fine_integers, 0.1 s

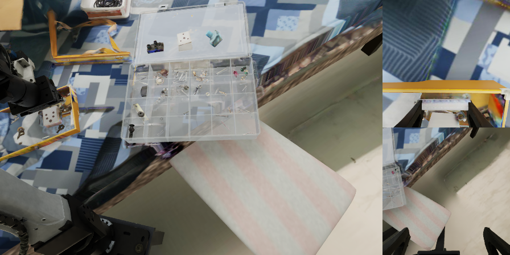R 278 -273 325, 47 0 -88, -1 -100 -1, 93. L 282 486 24, 28 18 -94, 55 -83 0, 56. Camera 54 -6 559, 37 17 -91, 20 -97 -10
27822,-27310,32524,-30416,135,-7617,9291,28236,48571,2362,-28776,-8668,-4938,5574

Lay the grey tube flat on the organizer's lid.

27818,-27290,32524,-30415,125,-7613,9320,27965,48524,1869,-28848,-8720,-4704,5114
